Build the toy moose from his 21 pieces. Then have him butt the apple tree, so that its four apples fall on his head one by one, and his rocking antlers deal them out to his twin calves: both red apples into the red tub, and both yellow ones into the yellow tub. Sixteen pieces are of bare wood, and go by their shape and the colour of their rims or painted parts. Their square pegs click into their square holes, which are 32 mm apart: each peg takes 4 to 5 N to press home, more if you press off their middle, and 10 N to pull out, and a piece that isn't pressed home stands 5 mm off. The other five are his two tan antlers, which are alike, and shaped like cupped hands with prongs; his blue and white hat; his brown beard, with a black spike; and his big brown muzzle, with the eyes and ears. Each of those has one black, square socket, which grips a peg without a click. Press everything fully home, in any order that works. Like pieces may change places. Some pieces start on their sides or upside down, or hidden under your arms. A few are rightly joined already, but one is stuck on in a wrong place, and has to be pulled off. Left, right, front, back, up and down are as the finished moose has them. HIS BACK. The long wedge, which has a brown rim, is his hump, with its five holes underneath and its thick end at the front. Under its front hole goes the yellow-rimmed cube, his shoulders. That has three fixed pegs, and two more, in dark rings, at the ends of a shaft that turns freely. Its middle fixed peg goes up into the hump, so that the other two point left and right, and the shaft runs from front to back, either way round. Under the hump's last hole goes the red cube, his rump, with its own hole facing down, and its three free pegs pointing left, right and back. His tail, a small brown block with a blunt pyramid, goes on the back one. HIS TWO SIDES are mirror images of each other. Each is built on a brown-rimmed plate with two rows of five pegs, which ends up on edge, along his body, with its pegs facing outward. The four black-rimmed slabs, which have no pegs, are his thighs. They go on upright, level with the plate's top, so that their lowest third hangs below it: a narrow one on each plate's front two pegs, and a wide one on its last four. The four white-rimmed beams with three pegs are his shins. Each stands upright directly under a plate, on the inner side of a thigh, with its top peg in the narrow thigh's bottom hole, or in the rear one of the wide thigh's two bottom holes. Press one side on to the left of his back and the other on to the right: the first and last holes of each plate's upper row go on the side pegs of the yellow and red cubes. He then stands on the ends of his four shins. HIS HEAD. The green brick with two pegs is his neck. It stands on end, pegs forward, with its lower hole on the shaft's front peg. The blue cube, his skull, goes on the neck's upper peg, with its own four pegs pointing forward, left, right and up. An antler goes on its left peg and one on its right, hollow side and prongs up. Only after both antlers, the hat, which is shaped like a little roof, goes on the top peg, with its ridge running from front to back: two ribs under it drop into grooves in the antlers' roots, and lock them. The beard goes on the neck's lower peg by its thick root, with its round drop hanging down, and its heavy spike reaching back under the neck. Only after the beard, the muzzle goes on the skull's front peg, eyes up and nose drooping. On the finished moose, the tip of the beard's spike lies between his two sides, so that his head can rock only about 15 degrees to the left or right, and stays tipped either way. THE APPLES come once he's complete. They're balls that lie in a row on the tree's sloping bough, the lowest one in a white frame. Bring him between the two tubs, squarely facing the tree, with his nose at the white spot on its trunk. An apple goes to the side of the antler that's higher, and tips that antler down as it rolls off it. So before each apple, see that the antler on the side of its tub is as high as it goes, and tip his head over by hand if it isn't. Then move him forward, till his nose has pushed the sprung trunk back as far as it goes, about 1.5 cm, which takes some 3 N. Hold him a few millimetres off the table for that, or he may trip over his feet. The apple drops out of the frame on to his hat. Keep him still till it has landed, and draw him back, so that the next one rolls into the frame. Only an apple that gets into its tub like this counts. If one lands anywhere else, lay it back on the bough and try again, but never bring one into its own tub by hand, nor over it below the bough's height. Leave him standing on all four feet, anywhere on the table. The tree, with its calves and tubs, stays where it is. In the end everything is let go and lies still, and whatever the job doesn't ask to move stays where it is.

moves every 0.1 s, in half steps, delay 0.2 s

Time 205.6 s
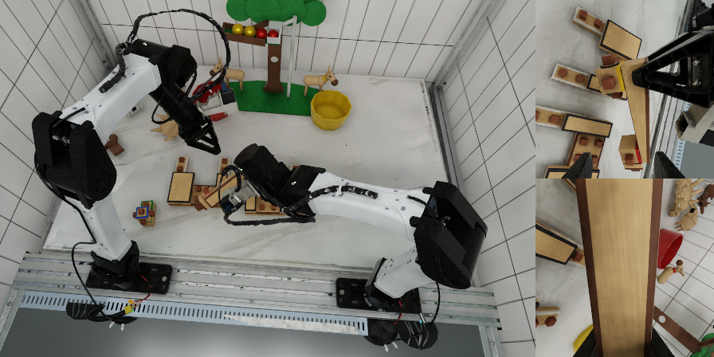C561 R491674354470567568443430544031 L472664356554577466526447420048

R490454507513500513490 L502502468482498501500
R490454507513500513490 L500502470484498501500
R490454507513500513490 L500502470484500501500
R490454507513500513490 L500502470484500501500
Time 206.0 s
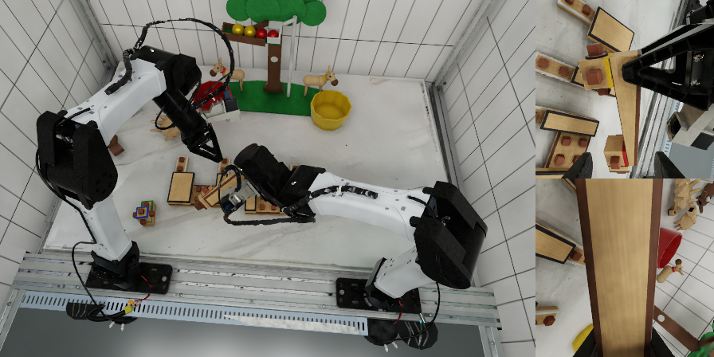C561 R491674355470567568443430544031 L473665354554576464527444422048

R490454507513500513490 L500500472486500501500
R490458507511502511490 L500500472486500501500
R492472505509502507490 L500500472486500501500
R496488502 L500500472486500501500
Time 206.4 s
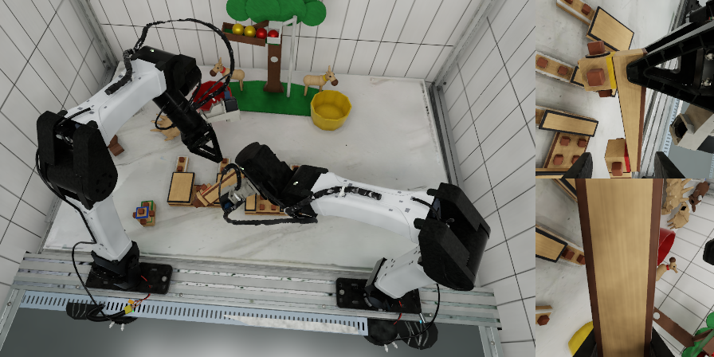C561 R490669355467563570446426541031 L473665354554576464527444422048

R496494502 L500500472486500501500
R498494502 L500500474486500501500
R498496502 L501498480490500501500
R498496502 L499498488
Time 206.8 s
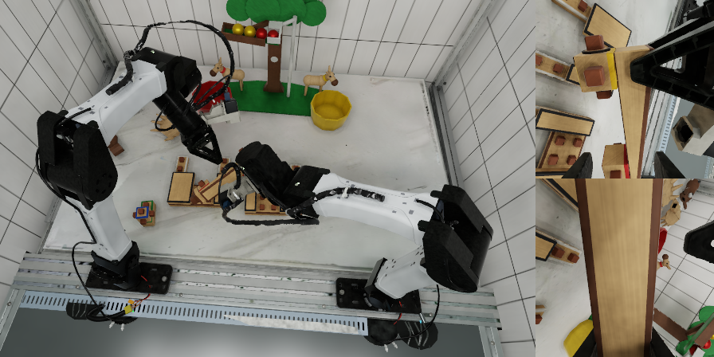C561 R490668355467562571447425540031 L473665352554575461528441424048

R498496500 L500500494
R498496500 L500500494
R498496500 L500500496
R498496502 L500500496
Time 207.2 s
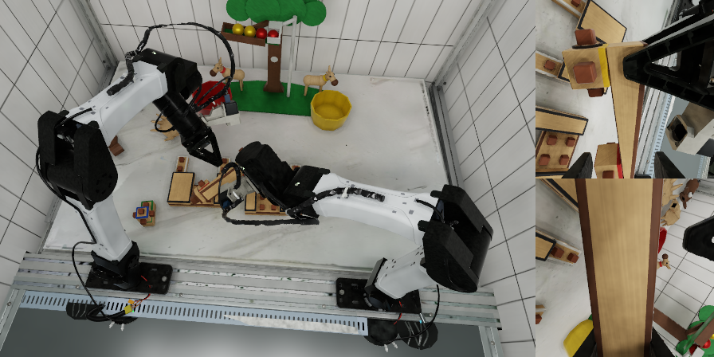C561 R490668355467562572447425540031 L473665351554574460528439426048

R498496502 L500500496
R498496502 L498500496
R498496502 L498500496
R498496502 L500500496
R498496502
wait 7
L509514491
L519526483502498500500
L521528486
L524526498506498498500
L525522510508496497500
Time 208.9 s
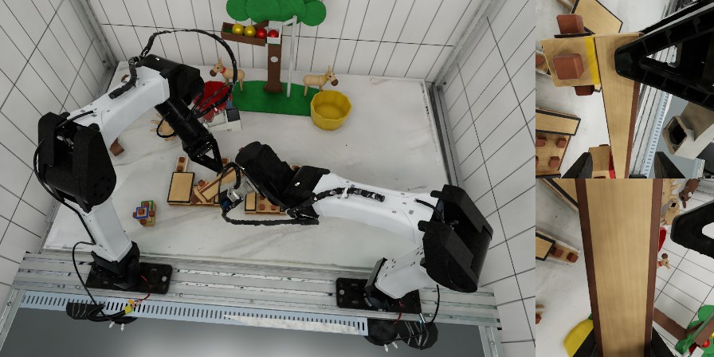C561 R490668355467562572447425540031 L474668346552574457528438427048

L523522510508496497500
L521520509508498497500
L517516509508498495500
L517514509508498495500
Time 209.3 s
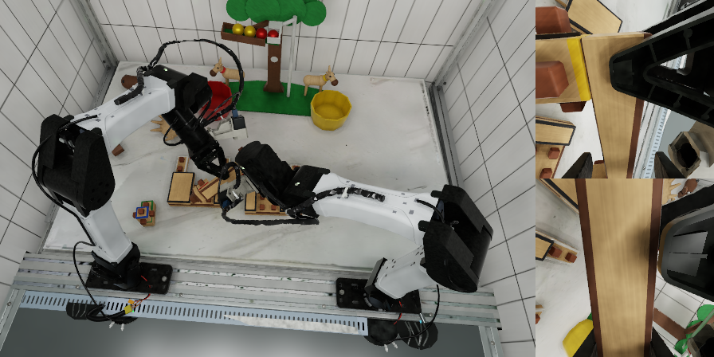C561 R490668355467561572447425540031 L477672345553574458529438427048

L517514507506498498500
L515510509506498498500
L509506511506498498500
L505504512506498498500
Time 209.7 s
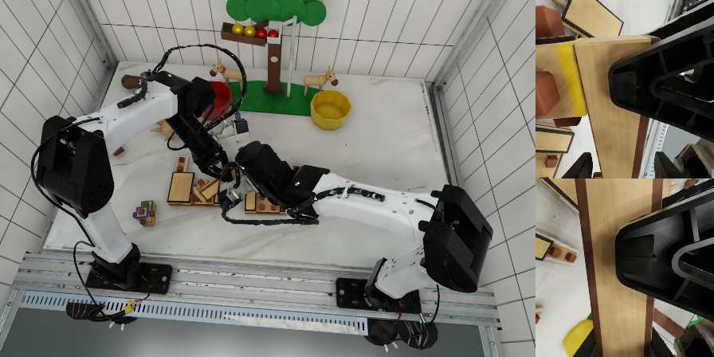C561 R490668355467561572447425540031 L479674344553574459529439427048

L505502512506500498500
L505502512
L503502508504500498500
L500502506502500500500
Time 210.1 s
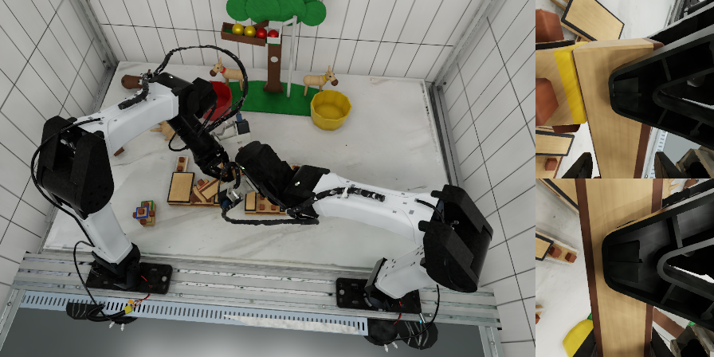C561 R490668355467561572447425540031 L479674345553574459529439426048

L500502506
L500502506
L500500506
L500502506
L500500506
L500500506
L500502506
L500502506
L500500506
L500500506
L500502506
L500502506
L500502506
L500502506
L500500506
L500500506502500500460
L500500506502500500460
L500500506502500500473
L502500504500498498478
L502500504500498498478
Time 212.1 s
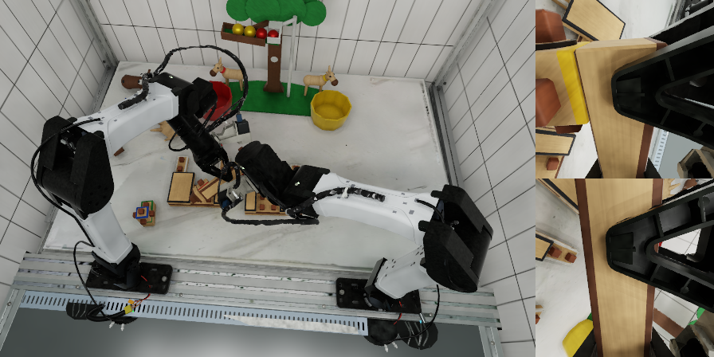C561 R490668355467561572447425540031 L479674345553575460529439426023

L502500504500500498478
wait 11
R500502500500500500523
R500502498500500500523
R500502498500498500521
R502506498
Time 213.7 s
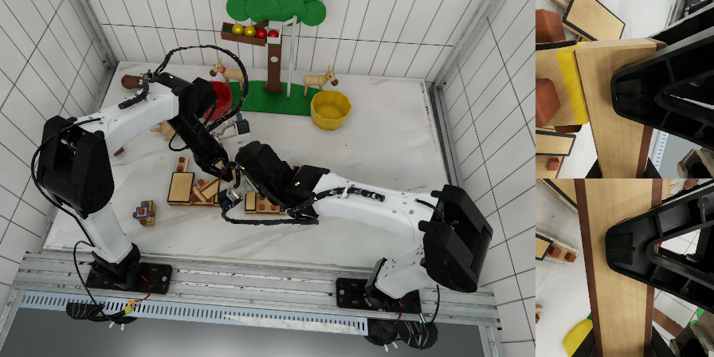C561 R489667356466560572448424539052 L479674345554574459528439426023

R504508496
R506510496
R506510496
R506510494
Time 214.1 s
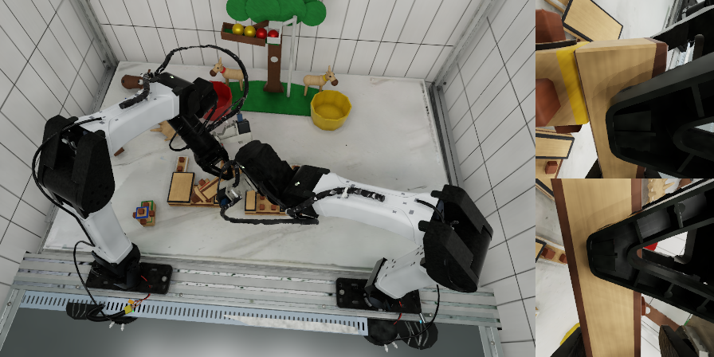C561 R489667356466560573449423539053 L479674345554574459528439426023

R506510494496498496500
R506510494496498496500
R506510494496498496500
R514496477498498494500
R521482460498498494500
R528476448492500495500
R534476441487504493500
R529520462469516486512 L481494517500490502490
R524566478452524479512 L467488537500482502490
R525610492434538473518 L438480561500468502490
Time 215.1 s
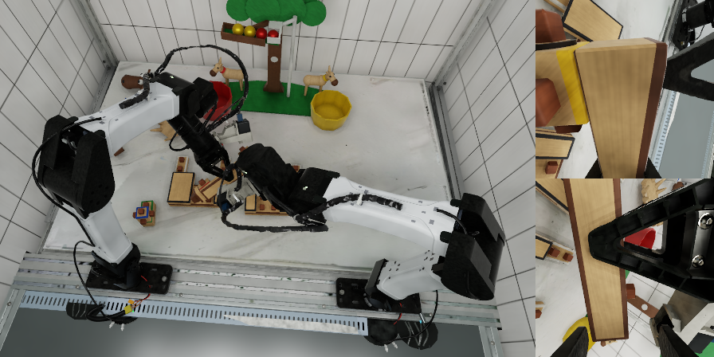C561 R490660349464561571451423542059 L479674345554574459528439426023

R533644488419546468512 L417472574498460502490
R549648480415554466517 L397468574496454502490
R560638468415560468511 L387464570496452502490
R567622455419564466506 L392468554494456502490
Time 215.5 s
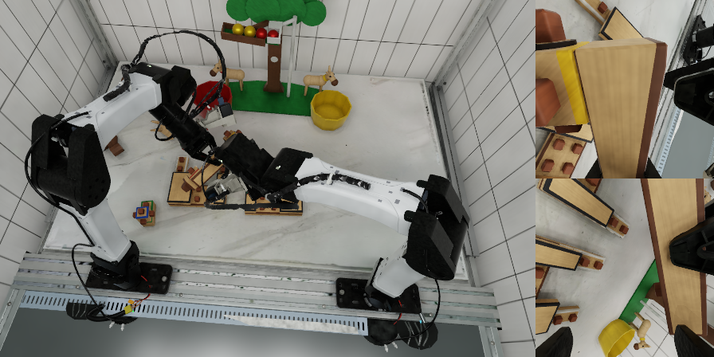C561 R488674353484582555457444571081 L468670359562574473543440432023

R572610445421568464500 L401470539494462502490
R574592438427566461500 L427478519494472500490
R577578434433562461500 L444484508494480500490
R572556437445550464500 L472490498494490500490
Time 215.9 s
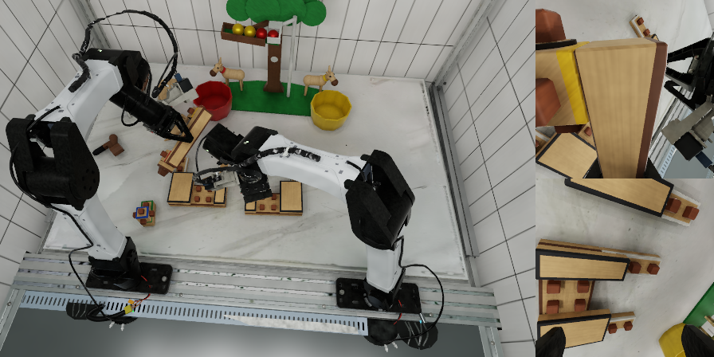C561 R492690353507596527480474595087 L450665369566574489558441444023

R566538439453540467500 L487492493494496500490
R554522444464524475500 L495496492
R545512453472514480500 L497498490
R541510457477506482500 L497500492
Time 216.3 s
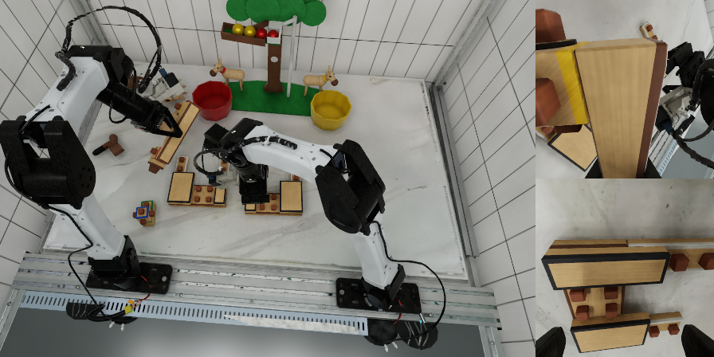C561 R497696350519598508501492600087 L447664370566574491560440448023

R537510463481502483500 L498500494
R534508467481502485500 L498500494
R534510467481500485500 L498500494
R534510467481500485500 L498500494
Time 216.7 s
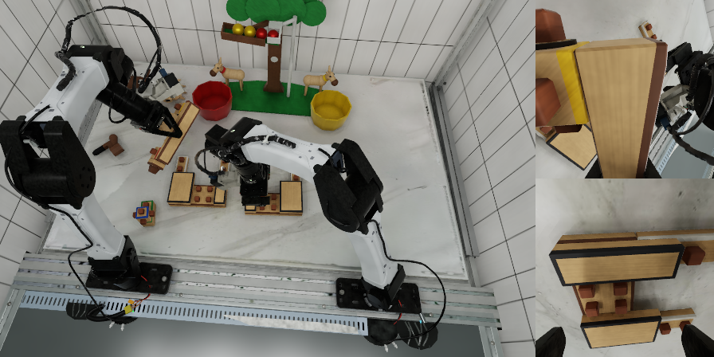C561 R497696349520598506503493600087 L447664370566574491560440448023

R534508467483500485500 L498500494
R534508469483500483500 L498500494
R534510467483500483500 L498500494
R534510467483500483500 L498500496
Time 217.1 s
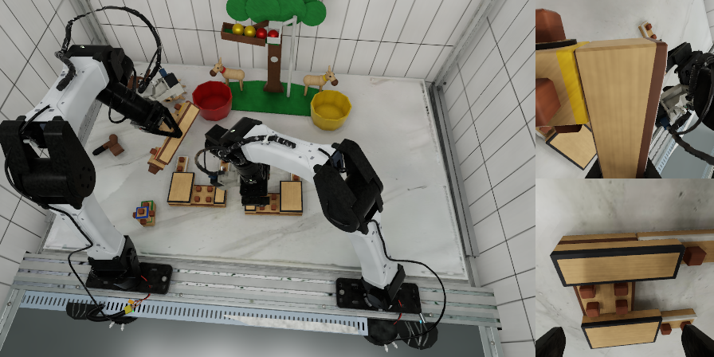C561 R497696349519598506503493600087 L447664370566574490560439448023

R534510469483500485500
R536510469483500485500
R534510469481500483500
R534510469481498483500
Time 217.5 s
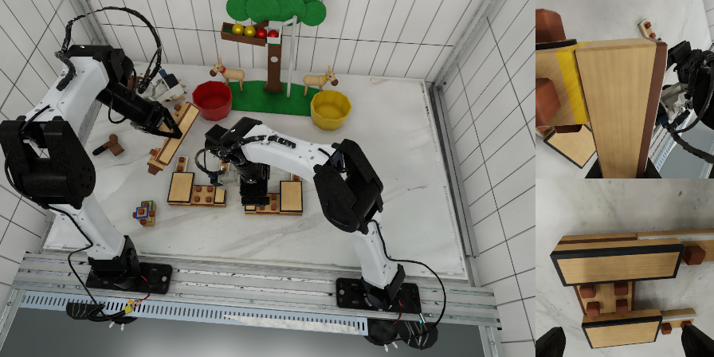C561 R497696349519598506504493600087 L447664369566574490560439449023

R534510469483498485500
R534510467483498485500
R536512467481498483500
R536512467481500483500
R536512467481500485500
R536512467481498483500
R536512467483498483500
R536512467483498483500
R536512467483498483500
R536512469483500483500
R536512469483500485500
R534512469483498485500
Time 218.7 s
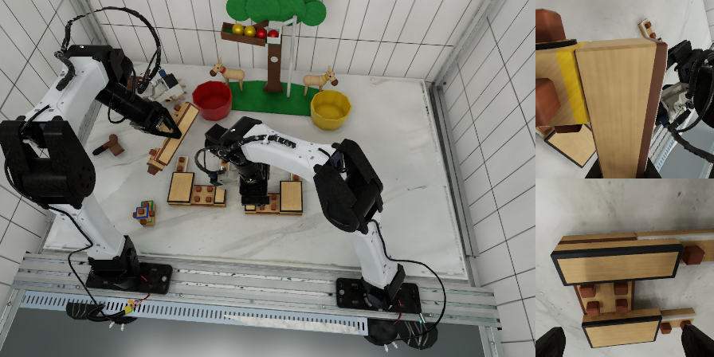C561 R498696349520598505504494600087 L447664369566574490561439449023

R532512472483498485500
R532512472483498485500
R530512472483500485500
R530512472485500487500
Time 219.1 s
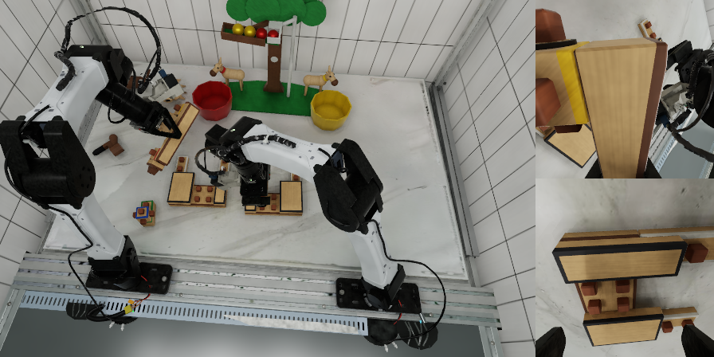C561 R498696349520598505504494600087 L447664369566574490561439449023

R528512474485500487500
R528512474485498487500
R528512474485498487500
R528510474485498487500
R528510474485500487500
R528512474485500487500
R528510474485500487500
R528510474485498487500
R528510474485498487500
R528510474485498487500
R538532471483498485500
R548554468481498483500
R552568468481496483500
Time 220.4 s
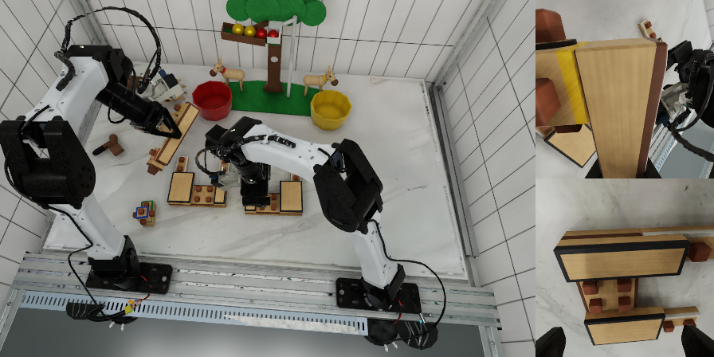C561 R498696348521598504504495600087 L447664369566574490561439449023

R544566475485496487500
R527548484489494491500
R519540489492496495500
R517536491494496496500
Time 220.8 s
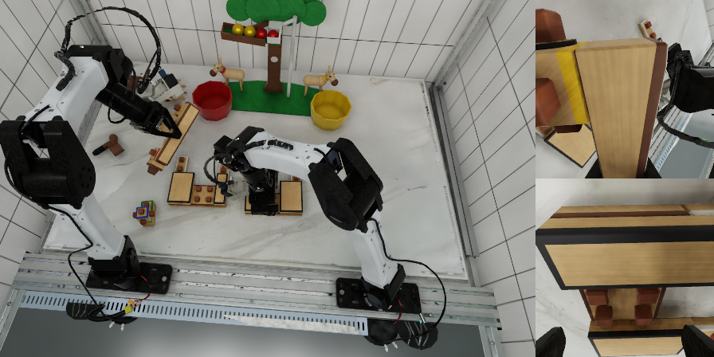C561 R505705345527596498503501600087 L447664369566574490561439449023

R521530488492496495500
R521530486492496495500
R519530489494496494500
R521530484492498495500
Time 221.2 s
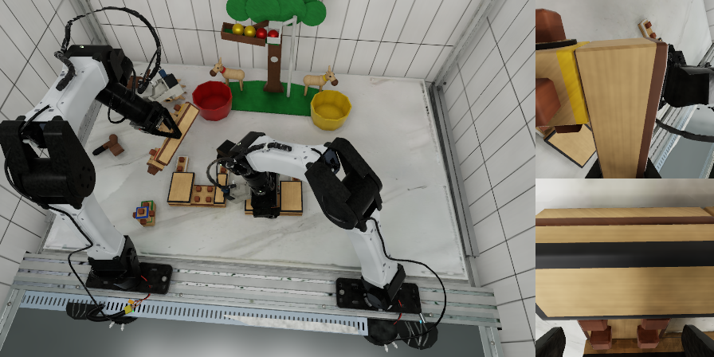C561 R505708345526596499503500600087 L447664369566574490561439449023

R519524487491498493500
R517516487491498493500
R517512487491498493500
R517510487492498495500
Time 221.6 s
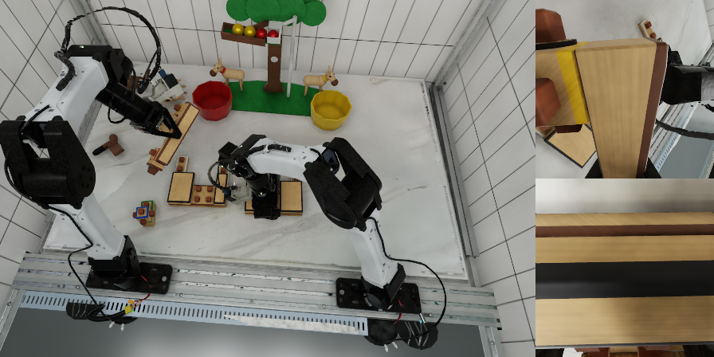C561 R506711345526596499503501600087 L447664369566574490561439449023

R511506489494498496500
R507504491496498496500
R504500494498500498500
R502498498
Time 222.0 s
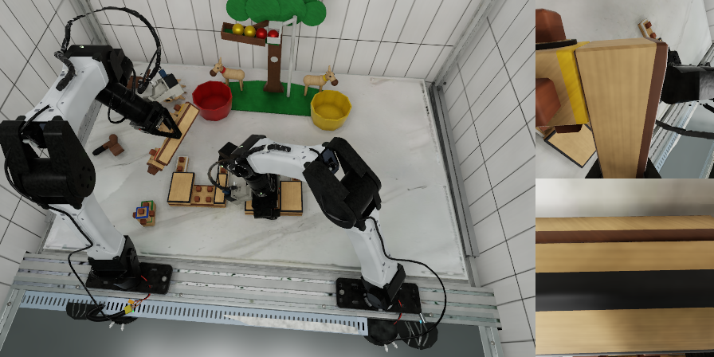C561 R505711346526597499503500600087 L447664369566574490561439449023

R504498498
R504498496
R506500494
R507500491
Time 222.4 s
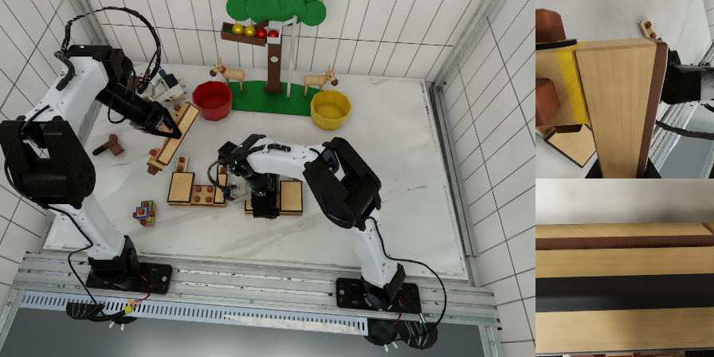C561 R505710346525597500503499600087 L447664369566574490561439449023

R508500493
R508500493
R508500493
R509502491
R509502491
R509502491
R509502491
R509502491
R509502491
R509502491
R508500493
R504500496
R502500496
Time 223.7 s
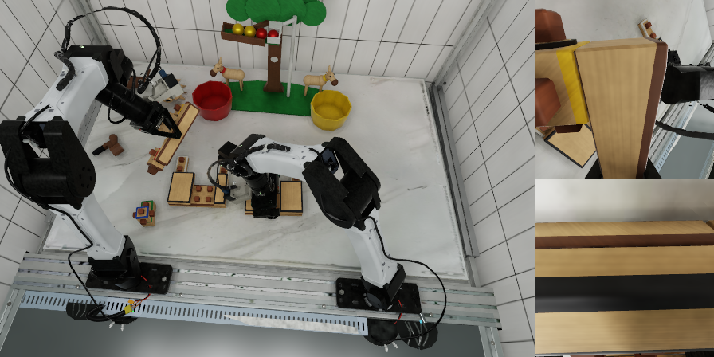C561 R505711346526597499503500600087 L447664369566574490561439449023

R502500498
hold
hold
hold
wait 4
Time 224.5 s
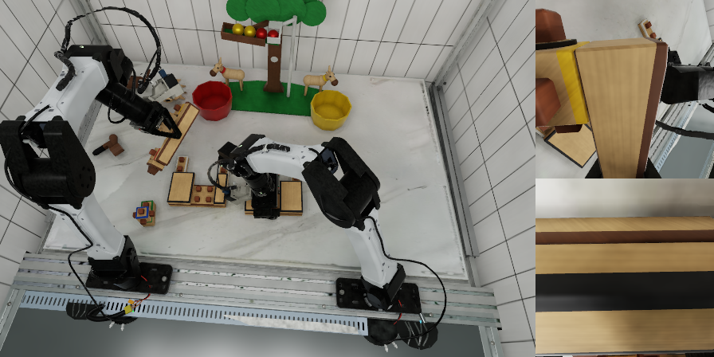C561 R505711346527596498503501600087 L447664369566574490561439449023

hold
R500500498500500502460
R500500498500500502460
R500500498500500502460
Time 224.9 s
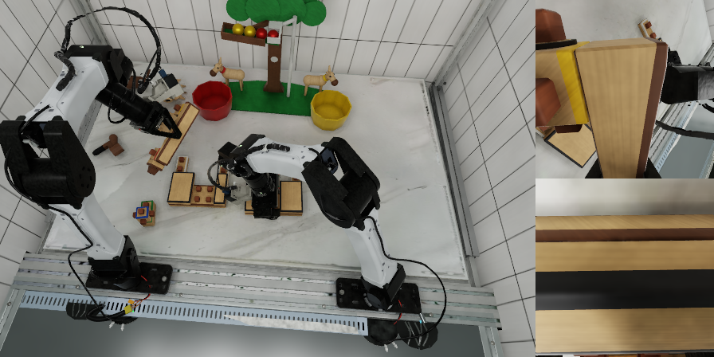C561 R505711345527596498503501600068 L447664369566574490561439449023

R500500500502500502460
R500500500502500502460
R500500500502500502460
hold
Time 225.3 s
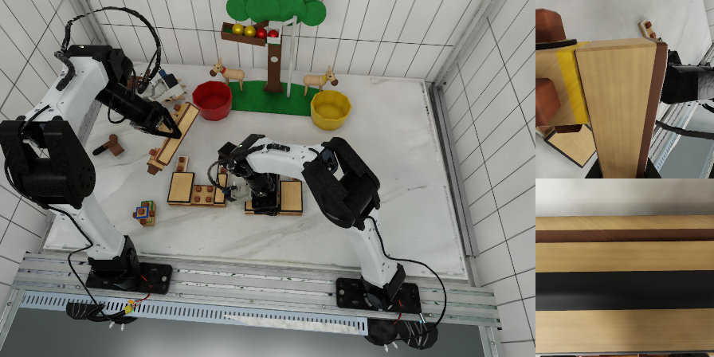C561 R505711345527596498503501600063 L447664369566574490561439449023

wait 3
R500472500
R500446502
R487428511507506512490
R471408520512510523490
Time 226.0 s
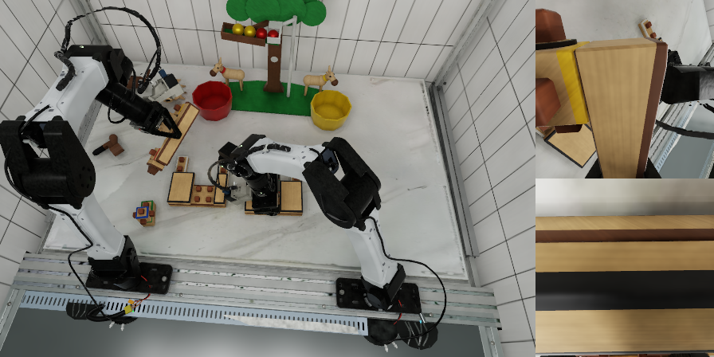C561 R506710345526596498503502600063 L447664369566574490561439449023

R439408543522520549490
R416418558529530568490
R397422574532534586490
R387422578533532594490
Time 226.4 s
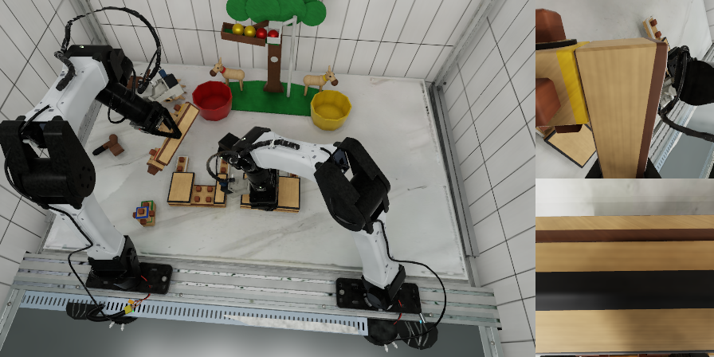C561 R500701348511599502510497599063 L447664369566574490561439449023

R382402581533528600490
R374376587538526608490
R378342585540520613490
R384316585545514617490
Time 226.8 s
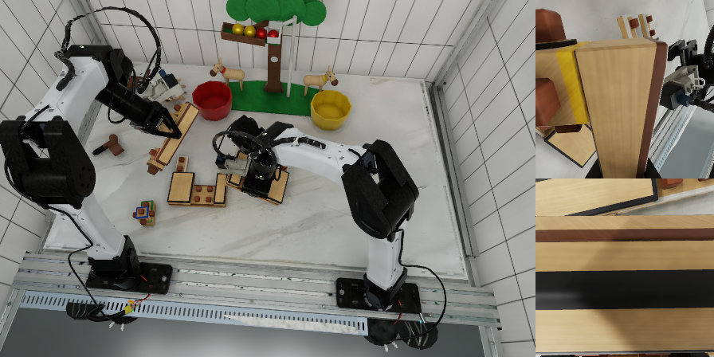C561 R490695356473595515529493596063 L447664369566574490561439449023

R399290574547506619490
R412272563551502621490
R435256541555494618490
R454244523559488618490
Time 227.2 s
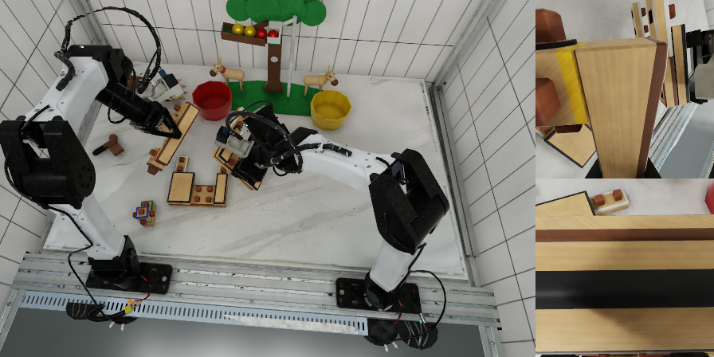C561 R480680363436571530540497592063 L447664369566574490561439449023

R478238498562480614490
R498236474568474611490
R522246444572470603490 L511482491512508499490
R538256421575468597490 L521462480524516500490
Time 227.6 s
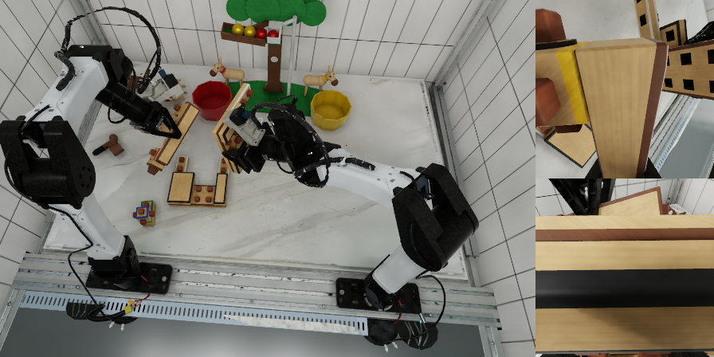C561 R479657363410526536537500593063 L447664369566574490560439449023

R549280406572468583490 L537430459544532501490
R557300398572468573490 L552402440562544499490
R551334408562474558490 L556388420574554499490
R544362421554480546490 L554388410578556498490
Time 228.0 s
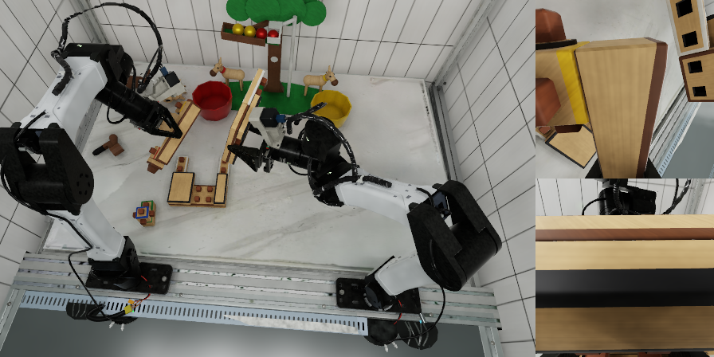C561 R485640353404489525526491596063 L452654363565576496552452429023

R530392446543488535490 L543396403578556498490
R521412464534494528490 L537402399578556496490
R516424479528498522490 L531410397580556496490
R515434485523500518490 L526416396580556496490
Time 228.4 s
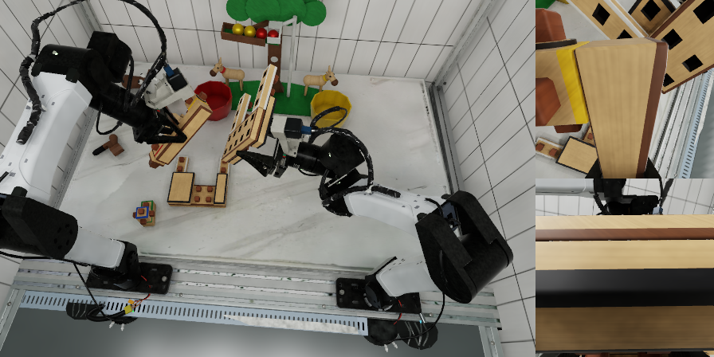C561 R487632346404477516520483596063 L459638348567574506530480407023

R513440489521502516490 L531424409580554494490
R513442491519502517490 L537430425578550492490
R513442491519502517490 L547442460567538489490
R513442491519502517490 L554450492557528486490
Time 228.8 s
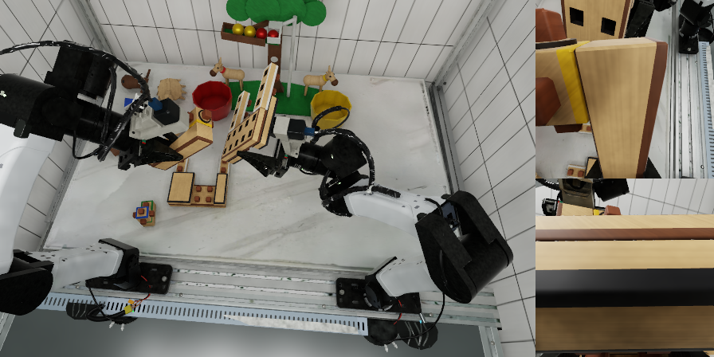C561 R488631345404476515520482596063 L463625328572568512501517401023

R511444491519502515490 L552466524541514487490
R512444493519504515490 L551474542531504488490
R512444493519504515490 L546480549521498490490
R512444493519504515490 L546484551517496491490
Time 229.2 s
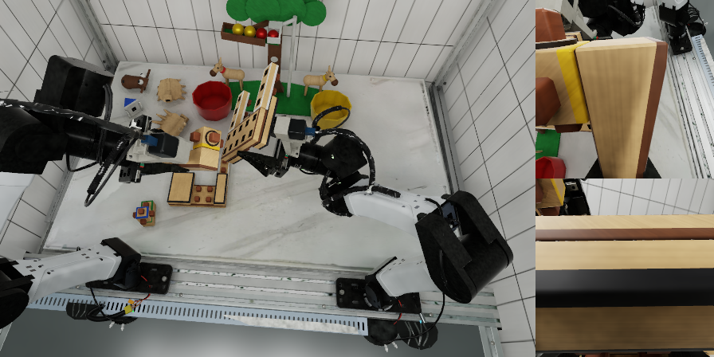C561 R488631345404475514519482596063 L469621324576563514487536408023

R512444493519504515490 L535482542513496491490
R512444493519504515490 L524480532513496489490
R512446493517504515490 L516476521513496489490
R510452495515504513490 L513474515513498489490
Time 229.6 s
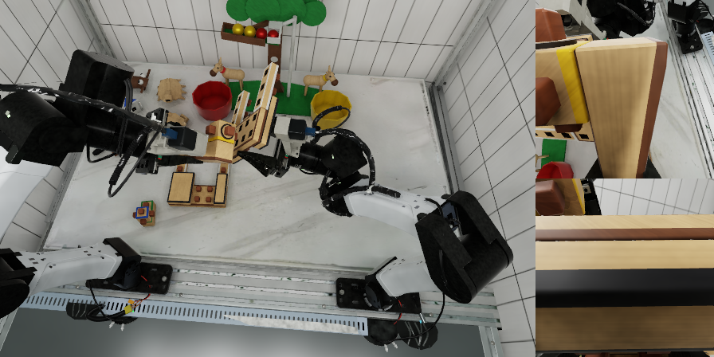C561 R488630345405474514520480596063 L473623329575564515487536408023

R508462499513504511490 L513476515513498489490
R504472502509502507490 L511476513513498489490
R504476504506502506490 L511476513511498489490
R502478506504504506490 L511476513511498489490
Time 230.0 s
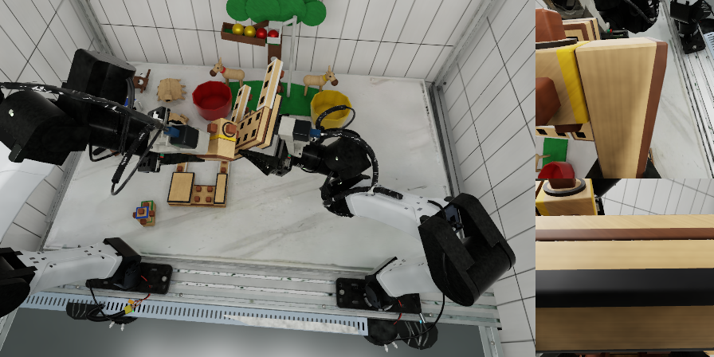C561 R489627344405470513520477595063 L473623329576564515487537408023

R502478506504502506490 L513474513511498489490
R502478504504502506490 L513474511511498489490
R500478504504502506490 L513474511511498489490
R500480504504502506490 L511474513513498489490
R500480504504502506490 L511474513513498491490
R500480504504502506490 L511476513513498491490
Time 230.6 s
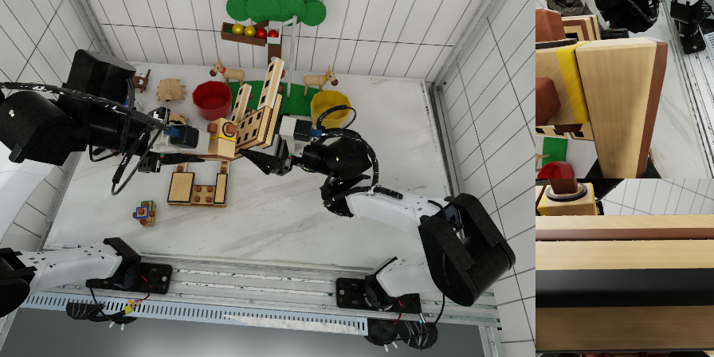C561 R489627344405470513520477595063 L473623329576564515488536408023

R500482506504502504490 L511476513513498491490
R500482506 L513474511511500489490
R500484506 L513474511511500489490
R500486504 L513474511511500489490
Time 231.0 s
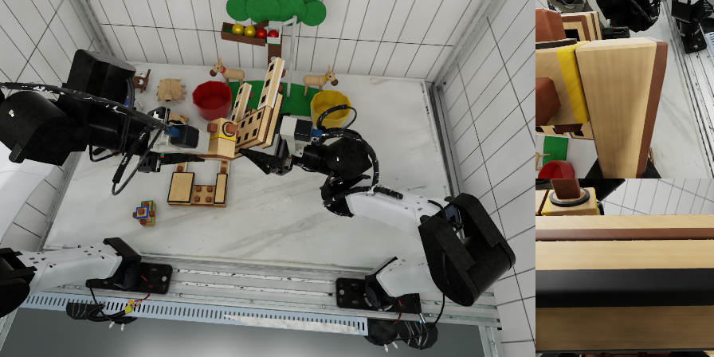C561 R489626344406469513521476595063 L473623329575564516488537408023

R500488504 L513474511511500489490
R500488504 L513474511511500489490
R500488506 L513474511511500489490
R500488506 L511476509511500489490
R500488506 L509480507509500491490
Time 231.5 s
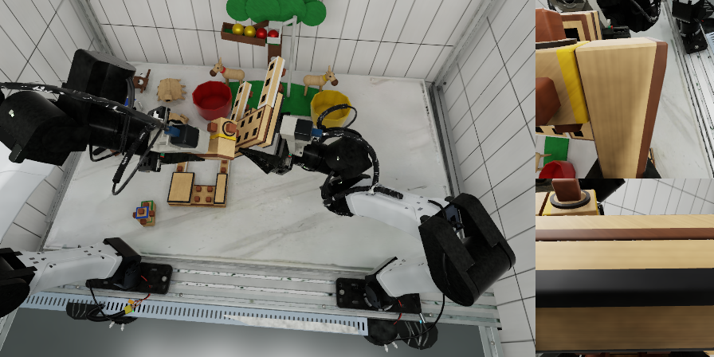C561 R489626344406469513521476595063 L474623330576563516488538408023

R500488506 L506486504506500494490
R500488504 L504492502
R500490504 L504494502
R500496504 L504494500
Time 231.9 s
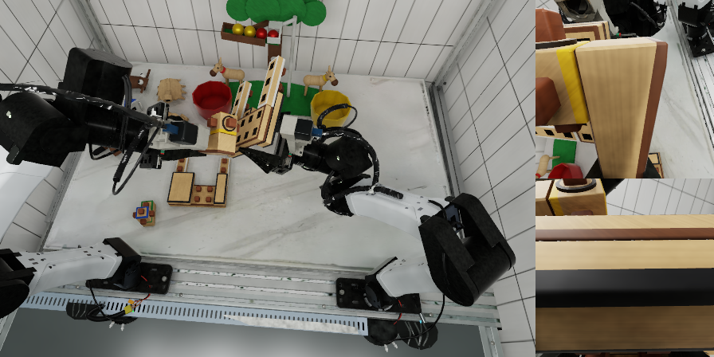C561 R489625344406469513521475595063 L474621331578560518490541409023

R500498504 L504496500
R500498504 L504496500
R500498504 L504496500
R500498504 L504496500
R500498504 L504496500
L502496502
L502498502
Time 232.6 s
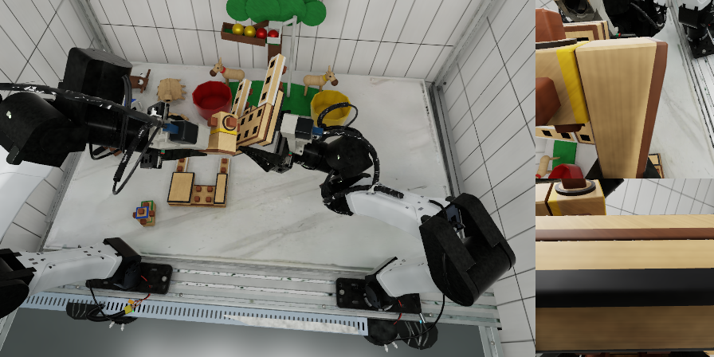C561 R489624344406468513521475594063 L475620331578560519490541410023

hold
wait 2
L506504504502498500490
L512506505
L515506509
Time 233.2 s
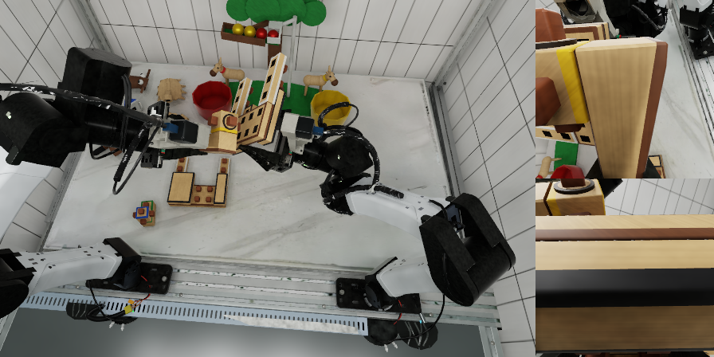C561 R489624344406468513522475594063 L475620331578559519490542410023

L513504513504494500490
L513504517502494502490
L515508519
L511506519500498504490
